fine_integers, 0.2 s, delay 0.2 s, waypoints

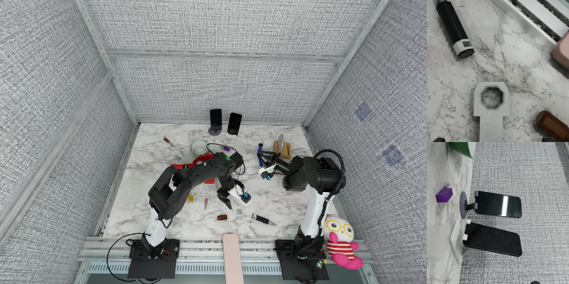R 422 -185 113, 58 81 2, -2 -1 100, 26. L 177 -36 94, -42 -38 -82, -67 74 1, 67. Camera -100 82 882, 62 -2 -79, 0 -100 2
42242,-18541,11323,5824,18451,18709,2620,17692,-3575,9431,9272,-23868,2805,6670

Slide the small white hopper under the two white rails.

42242,-18540,11323,5894,18421,18657,2660,16666,-4634,6048,9340,-23805,2876,6702
